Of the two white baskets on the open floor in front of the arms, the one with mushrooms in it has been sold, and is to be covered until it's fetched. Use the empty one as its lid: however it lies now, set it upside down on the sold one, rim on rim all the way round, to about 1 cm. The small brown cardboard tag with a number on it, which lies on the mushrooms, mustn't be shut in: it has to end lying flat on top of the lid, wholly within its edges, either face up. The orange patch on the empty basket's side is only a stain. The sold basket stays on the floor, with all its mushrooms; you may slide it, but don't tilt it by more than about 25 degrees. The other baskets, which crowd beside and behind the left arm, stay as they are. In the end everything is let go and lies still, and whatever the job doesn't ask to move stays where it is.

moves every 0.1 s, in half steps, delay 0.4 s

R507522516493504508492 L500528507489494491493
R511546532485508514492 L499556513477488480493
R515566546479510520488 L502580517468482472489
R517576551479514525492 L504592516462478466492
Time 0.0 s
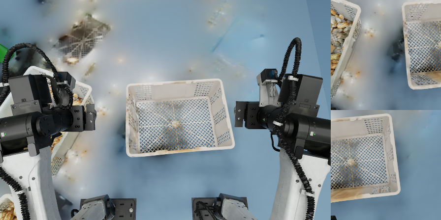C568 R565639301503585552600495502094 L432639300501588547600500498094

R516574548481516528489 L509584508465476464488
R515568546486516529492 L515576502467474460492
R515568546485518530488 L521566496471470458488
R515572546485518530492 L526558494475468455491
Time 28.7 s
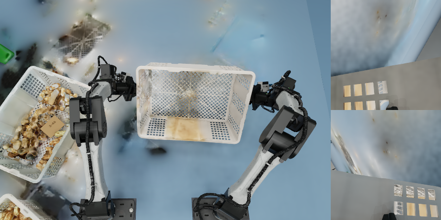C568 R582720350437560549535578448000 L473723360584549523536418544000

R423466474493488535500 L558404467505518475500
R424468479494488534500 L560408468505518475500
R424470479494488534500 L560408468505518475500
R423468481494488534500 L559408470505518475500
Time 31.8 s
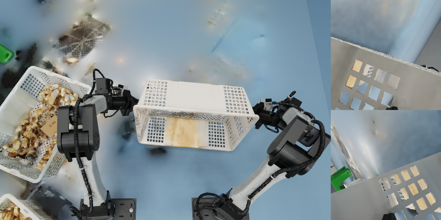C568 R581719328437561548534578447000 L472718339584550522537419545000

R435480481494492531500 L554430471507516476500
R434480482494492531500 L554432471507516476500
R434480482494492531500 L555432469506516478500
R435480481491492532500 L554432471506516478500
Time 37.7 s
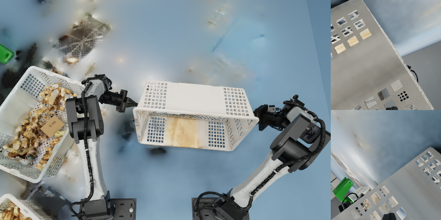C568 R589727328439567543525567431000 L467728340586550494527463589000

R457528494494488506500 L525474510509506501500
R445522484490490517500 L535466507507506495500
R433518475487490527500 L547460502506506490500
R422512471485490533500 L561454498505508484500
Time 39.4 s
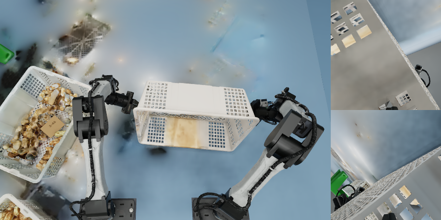C568 R581725330435566537530567433000 L473729338586550490531463588000

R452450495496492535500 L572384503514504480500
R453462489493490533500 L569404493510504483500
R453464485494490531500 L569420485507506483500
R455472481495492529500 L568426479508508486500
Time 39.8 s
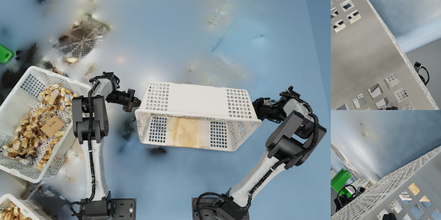C568 R583720332434565538529569433000 L476722339587549492531460586000

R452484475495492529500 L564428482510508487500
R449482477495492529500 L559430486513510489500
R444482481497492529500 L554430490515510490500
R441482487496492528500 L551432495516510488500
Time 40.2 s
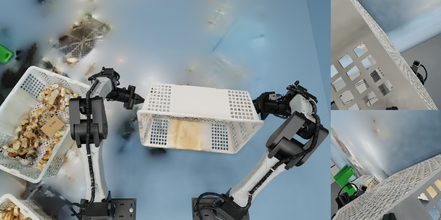C568 R585713334433562540529572437000 L478715339588548495528457586000

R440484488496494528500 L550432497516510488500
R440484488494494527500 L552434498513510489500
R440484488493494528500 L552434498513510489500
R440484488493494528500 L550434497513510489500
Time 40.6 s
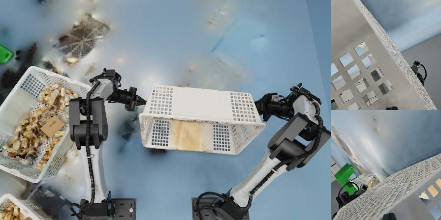C568 R586712332432562540529573438000 L479714337588548495528457586000

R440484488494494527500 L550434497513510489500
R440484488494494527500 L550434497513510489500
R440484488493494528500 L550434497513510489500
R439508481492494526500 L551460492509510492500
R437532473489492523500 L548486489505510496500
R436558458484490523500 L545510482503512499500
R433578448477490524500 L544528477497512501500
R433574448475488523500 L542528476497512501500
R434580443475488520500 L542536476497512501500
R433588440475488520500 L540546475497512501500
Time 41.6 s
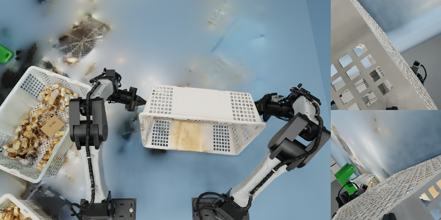C568 R586713332432561541529574439000 L479715337588548496528456585000

R434594434473488519500 L540552475497512501500
R433594436473486519500 L538556474497512501500
R434588439474486517500 L538552474497512501500
R435582441474486517500 L538548474497512501500
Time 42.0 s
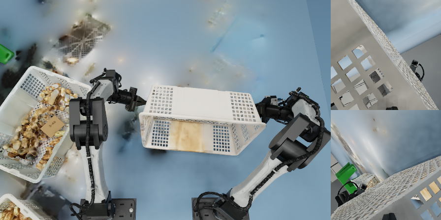C568 R586716330431559542528575440000 L479716337588548496528456585000

R500500500500500500500 L500500500500500500500
R500500500 L500500500
L503496499
R492502498 L505498499
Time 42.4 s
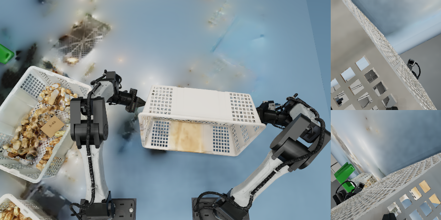C568 R586721327431559541527574438000 L479718337588548497528455585000

R491502499 L503494502
R491502499 L503494502
R491502499 L503494502
R506500497 L488492505
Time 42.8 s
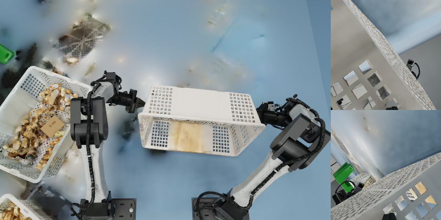C568 R586722326431560541528574438000 L479719337588548496527456585000

R524498495 L471490506
R524520486490502501500 L470510504501502503500
R519548472483506502500 L471530502500502504500
R503580455471508506500 L475552499498500508500
R494596450465510508500 L478564494497500510500
R493602452465510505500 L479564497498500511500
R497598457467510504500 L477564500500500512500
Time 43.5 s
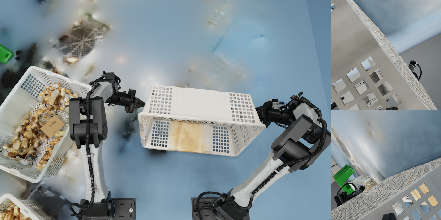C568 R589719328433560543529575440000 L478719337588548496528456585000

R500582463476510502500 L478556499501500510500
R500564472482506503500 L481542501503500511500
R495550476486504504500 L484526504505500507500
R491530483491502504500 L488508505505500507500
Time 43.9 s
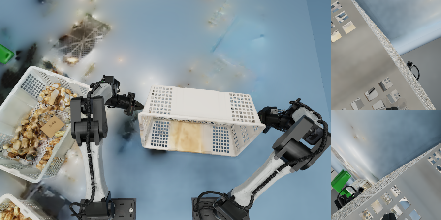C568 R590726323434565538526568431000 L476725336587548495528459587000

R487514486493502505500 L489494503503500506500
R486504485493500505500 L492484502503500506500
R485494487493500505500 L493474505503500506500
R485488487493500505500 L493466505503500506500
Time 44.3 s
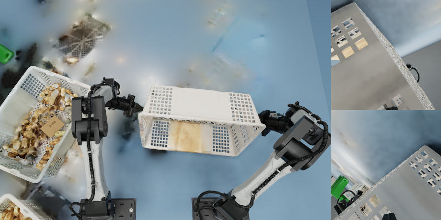C568 R592731320436568536524562425000 L475730335586550495529460587000

R485480487493500505500 L493458508506500506500
R485482487494500503500 L493458508506500506500
R486484488494500503500 L493460508506500506500
R485490487494500503500 L493466508504500505500
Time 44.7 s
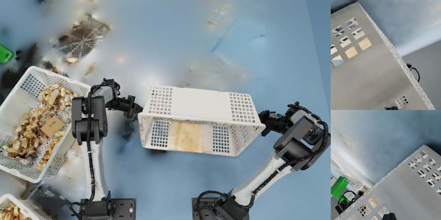C568 R591731320436568536524561425000 L475731334586550494529461587000

R485494487493500505500 L493470508503500506500
R486496485493500505500 L494472506503502506500
R486494485494498506500 L494472506503500506500
R486496488495498504500 L493472508504500505500
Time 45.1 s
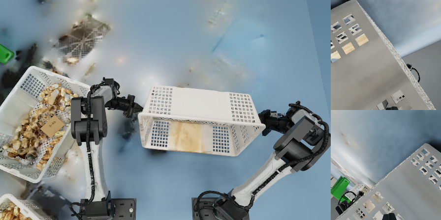C568 R592730320437568536523561425000 L475729335586550495528460587000

R491496492 L495478509
R496498495 L498492503
hold
L497504501
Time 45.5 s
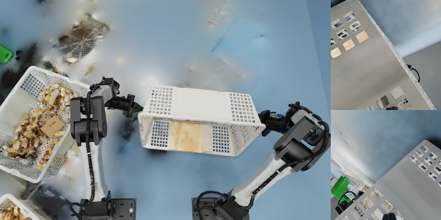C568 R591729319436568535523560424000 L475728334586551495529461587000

L499504502
hold
hold
hold
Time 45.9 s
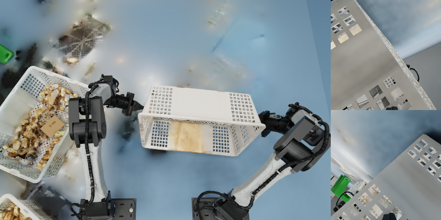C568 R590729318435568534522559422000 L474725335585553495530459586000

hold
hold
hold
hold
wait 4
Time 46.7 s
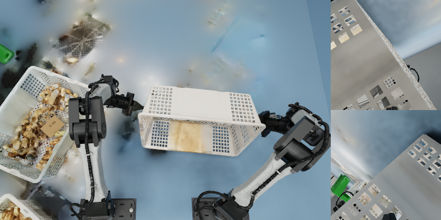C568 R590729318435568534522560423000 L474725335585553495530460586000

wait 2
R494500506 L506506497498502499500
R488498509500498500500 L513506494498504499500
R479498513500494500500 L522508490498508499500
R469498517500492500500 L532510484497510501500
R467498518500490500500 L537510480496510500500
R467498518500490500500 L545512475496512500500
R473498514500494500500 L542512476496512500500
R476498514500494500500 L536512477496510500500
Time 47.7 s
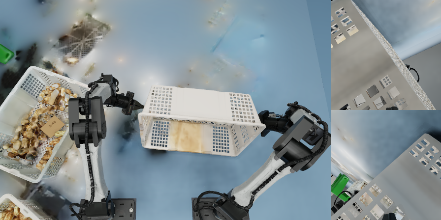C568 R588729318434568533524560423000 L474724336585553496530458586000

R459494506497494510500 L536506477494508494500
R446490501494496518500 L546500473492510491500
R438486499491496523500 L549496471491510488500
R429484496491496527500 L555494469490510485500
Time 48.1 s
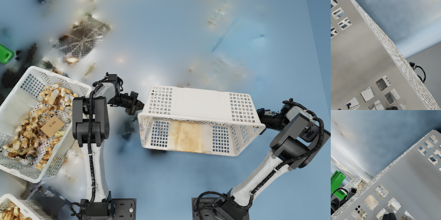C568 R585729320434568530527559424000 L478724335585553493533458585000

R421480496489496531500 L561492466489512482500
R415478495488496532500 L566488466489512482500
R412478493487496534500 L569486464489512480500
R407476493486496536500 L573484461489512480500
R405474493485496538500 L575484462489514480500
R406470494487496539500 L575478462490512478500
R408466495490498538500 L573472466491512476500
R408466495490498538500 L574474464491512476500
R408466495490496538500 L574474464491512476500
R408466495487496539500 L574474464491512476500
R408466495487496539500 L574474464491512476500
R408466495487498539500 L574474464491512476500
R408466495489496540500 L574474464491512476500
R408466495488496537500 L574474464491512476500
R408466495487496539500 L574474464491512476500
R412458493491498539500 L574462464492512474500
R413448491493498540500 L574452464493512473500
R416444486493500540500 L571446460493512473500
R419438483493500540500 L571440458494512474500
R419434481493500540500 L569432452494512474500
R419430481493500540500 L565422448494512474500
R419424476493500540500 L562412446496510475500
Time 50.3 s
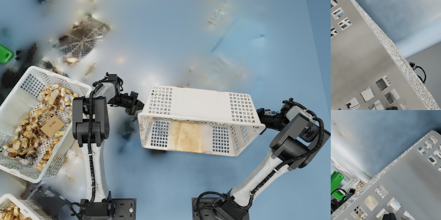C568 R585729319434569530528559424000 L478724335585553493533458585000

R418422471492502542500 L559402446498510476500
R419424465492502542500 L554396443499508474500
R417426459492500542500 L549396447501508475500
R418430457490500541500 L546400444501508475500
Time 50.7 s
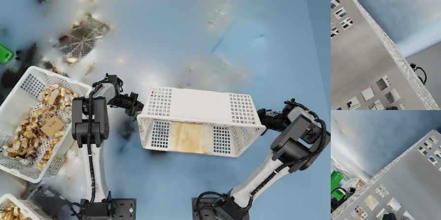C568 R586726318435569530529560425000 L478723334585553492533459585000

R421430457491500539500 L545404443501506475500
R425432459491500539500 L544412444502508476500
R426434460492502537500 L546416448505508475500
R429438463495502536500 L547424455509508477500
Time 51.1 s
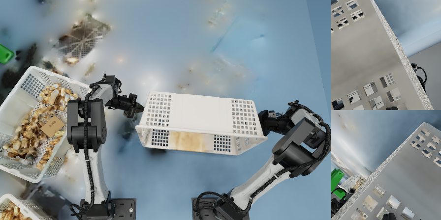C568 R585721314435569531529561426000 L478717330584553493534458584000

R428440468498502536500 L546430457510508478500
R430446478497500537500 L547436467511510477500
R432452486495500536500 L546442476510510478500
R432456490492502537500 L547448479509508477500
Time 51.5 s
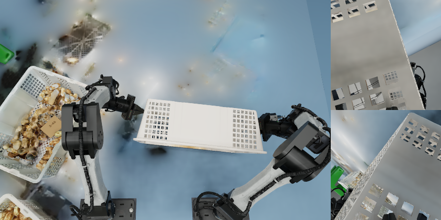C568 R584717310434568531529562427000 L477712326585553494533456583000

R432458490491502539500 L547448479506508478500
R432458490491502539500 L547450479506508478500
R432458490491502539500 L547448479506508478500
R432456490491502539500 L547448479506508478500
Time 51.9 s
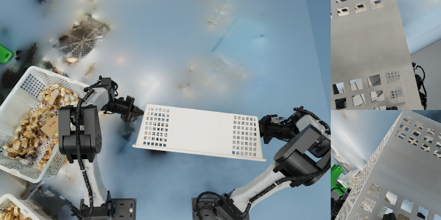C568 R584715307434568533530563429000 L477710323585553495534455583000

R432458490491502539500 L547448479506508478500
R426448480494502543500 L550444462510510475500
R420438470499504546500 L553438445512510475500
R416426465504502544500 L556426435522514474500
R413416466511500545500 L560418436527516474500
R415408476520496542500 L571408442538522471500
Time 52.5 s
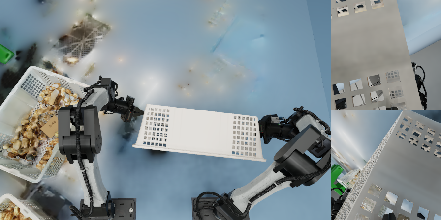C568 R584715307434568533531563429000 L477710323585553495534454582000

R414404480527494541500 L580402442548526470500
R419412488527496541500 L580410449545526470500
R422420494525496540500 L582420455540528470500
R424428500523498541500 L581430459536528470500
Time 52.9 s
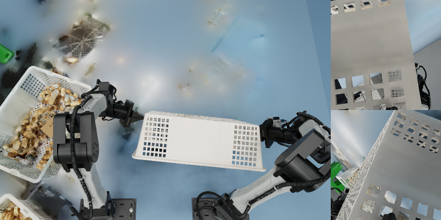C568 R584712303435567535534567434000 L476707317584554498535448578000

R426432504523498541500 L580436458534528469500
R430444506527496541500 L583440453541530468500
R435454509533494540500 L589438454550532469500
R437466510535494539500 L591440458556534468500
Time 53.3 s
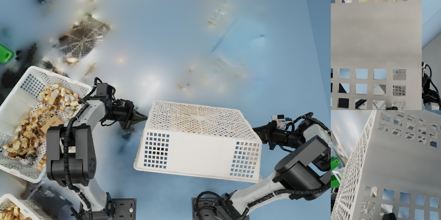C568 R585708302437566542542574447000 L477701316584555505539435565000

R438476511535494539500 L593440464559536465500
R440482512533494540500 L595450467559538465500
R442486513533496540500 L596458466558542464500
R447488511531496539500 L600462463553544464500
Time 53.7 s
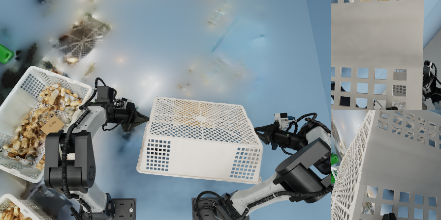C568 R588707303439563548549578461000 L479701314583554510541426554000

R452488511532496537500 L602466464554546462500
R456492509530498536500 L605468462553548461500
R460492509530498536500 L605472459553550461500
R453486510521500540500 L597464457543548462500
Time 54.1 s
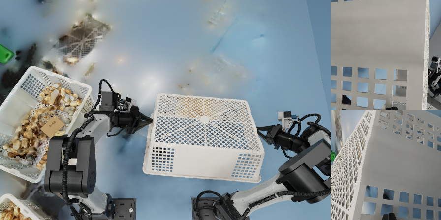C568 R592709305441558556557579478000 L483703314584552515544418537000

R451484509518500541500 L595456456540548463500
R449482508515500541500 L591452455540548463500
R449484508515500541500 L591454451538548462500
R449486505513502542500 L589456445534550464500
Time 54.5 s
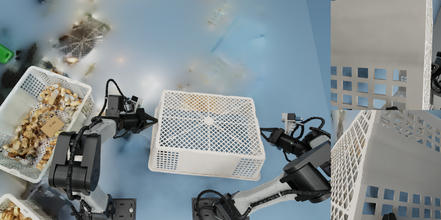C568 R597712306443554562563577491000 L487706315585549518545413522000

R443486506509502544500 L583452444530548464500
R440486507506502545500 L582450446529546466500
R441488505506502545500 L583448449529546466500
R442492504505502547500 L584450447529546466500
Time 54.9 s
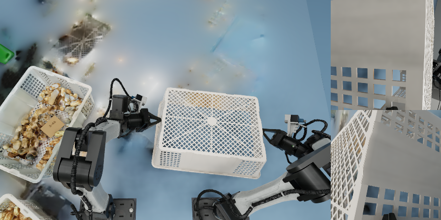C568 R601713306444551566567574499000 L491708317587546519545411511000

R442492504503502546500 L584452447527546465500
R437488505502502548500 L578448446525546466500
R433484508501500549500 L574446444522544466500
R432482509499500550500 L572442444521544468500
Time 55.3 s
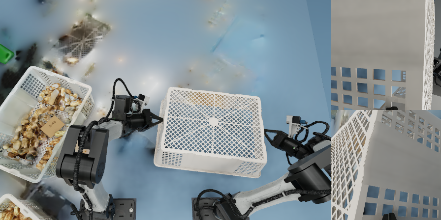C568 R603714306446549569569572503000 L493710318588545519545411504000

R430482508499500550500 L572442444521542468500
R430480508498502552500 L570444443521542468500
R429480507498502552500 L569444445521542468500
R429480507498502552500 L570444443518542469500
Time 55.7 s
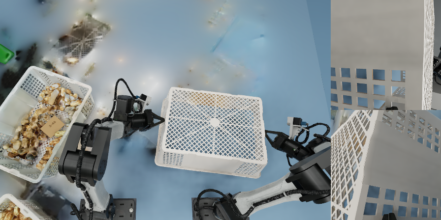C568 R604715306447548570570571504000 L495711318588544518544410501000

R429480507498502552500 L570444443518542469500
R434478506500502551500 L581430464524544467500
R440476504501504549500 L593416482526544467500
R451482501503506550500 L606426485530546469500
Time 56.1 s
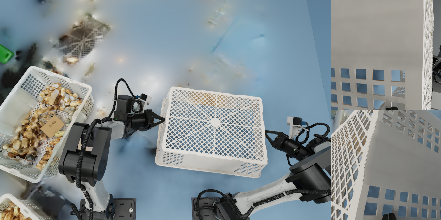C568 R605715306447548570571570505000 L495710318588543518544410500000

R457490498502506552500 L613442477529546470500
R467500497501508554500 L625464464523550472500
R472504496499510557500 L636478461521550473500
R474508497500512560500 L640478466521550473500
R475510499501510558500 L643474465523548472500
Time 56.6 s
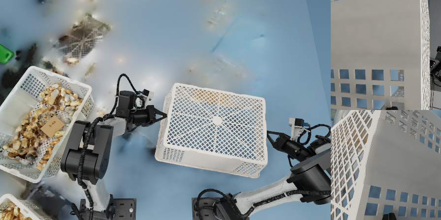C568 R607715305449548571572569505000 L498708323589541518543410494000

R467514504502510557500 L636470465525546473500
R462514506502508557500 L632470463525544473500
R453514510503508555500 L623472460525544473500
R451516513506506554500 L617472457525542473500
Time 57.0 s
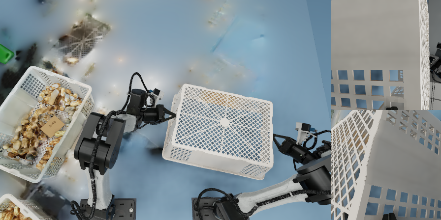C568 R616720303453548574573568503000 L508714325591540511541409491000

R442516513506504554500 L609470452525542473500
R438516515506504554500 L605468447525542473500
R431514515506504554500 L598468446524540475500
R428512516504504553500 L593468443524540475500
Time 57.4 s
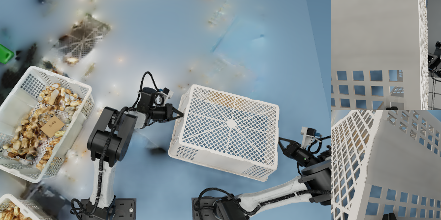C568 R623725301456548576574567501000 L516718327592539507540409489000

R424512519504502553500 L591470439522538474500
R423514518504500553500 L587472437521538475500
R419516516502500552500 L586472435521538475500
R416518514499500553500 L584470435520538477500
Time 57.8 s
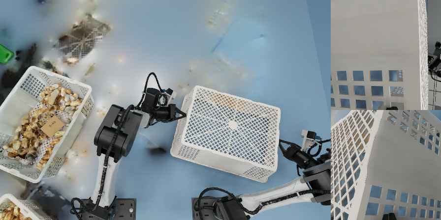C568 R626730299457547577574567500000 L520723329592539506540409487000

R414516513499500553500 L583464437521538475500
R414518513499500553500 L583462437521538475500
R413520510498500552500 L581462436521538475500
R413522510498498552500 L581462436521538475500
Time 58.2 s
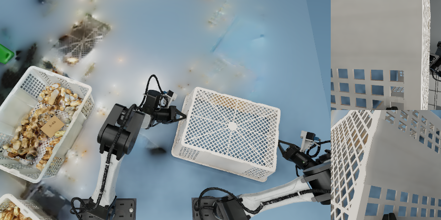C568 R627733300458546578574567501000 L520728328592540505540409487000

R412524509496498551500 L581462436521538475500
R412528509496498551500 L581466436521538475500
R412528509494496550500 L580466433521538475500
R410528508493496549500 L580466433520538477500
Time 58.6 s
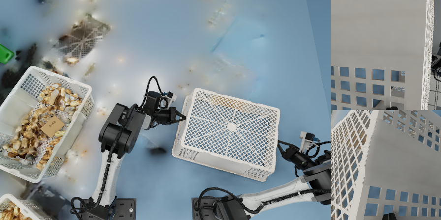C568 R627734300458545579573568501000 L520730328591540505541409488000

R410528508494494547500 L580466433518538476500
R410528508492494546500 L580466433518538476500
R410528508492494546500 L580466433518538476500
R410528508491494548500 L579466432517538478500
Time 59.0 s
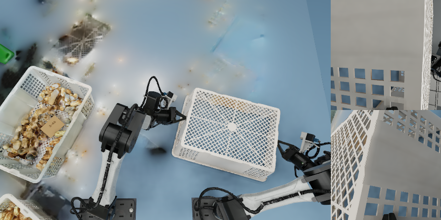C568 R627734300458543580573569501000 L520730328592540506540409487000

R410528508491494548500 L579466432517538478500
R410528508491494548500 L579466432517538478500
R424524507493496540500 L565472443514532483500
R437520505494496531500 L552478454511526485500
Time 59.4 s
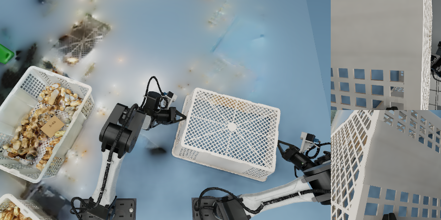C568 R627734300458542580572569501000 L520730328592539506539409486000

R451516504495496525500 L541482466509520489500
R464512502496498519500 L528488475507514492500
R478508501498498511500 L518492485503508495500
R490504501499498502500 L506498494500502500500
R502502489498504503500 L496496502501500498500
R510500478498508503500 L486494513501498498500
R514502471498510503500 L463488525505494503514
R517500471500510504500 L441484538508492509507
R519500472501510503500 L425478546513490514500
R510498483501508503500 L447470539516494509500
R509500484501506503500 L450464538521496515507
